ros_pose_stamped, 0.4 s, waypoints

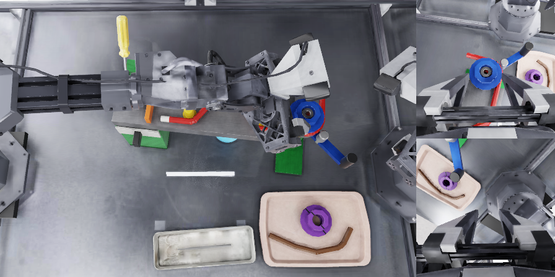R -5 -335 232, 1 -1 -100, 65 -76 1, 34. L 73 -174 212, 12 -69 -71, -99 -17 0, 54. Camera -151 -22 794, 29 1 -96, 0 -100 -1
right_pose: {position: {x: -0.0047, y: -0.3352, z: 0.2320}, orientation: {x: 0.939, y: 0.344, z: 0.001, w: 0.007}}
right_gripper: {position: 0.0338}
left_pose: {position: {x: 0.0729, y: -0.1745, z: 0.2123}, orientation: {x: 0.708, y: -0.596, z: 0.292, w: 0.242}}
left_gripper: {position: 0.0540}

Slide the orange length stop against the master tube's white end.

right_pose: {position: {x: -0.0045, y: -0.2602, z: 0.2185}, orientation: {x: 0.938, y: 0.347, z: 0.003, w: 0.002}}
right_gripper: {position: 0.0340}
left_pose: {position: {x: 0.0795, y: -0.0874, z: 0.2339}, orientation: {x: 0.699, y: -0.621, z: 0.269, w: 0.232}}
left_gripper: {position: 0.0543}
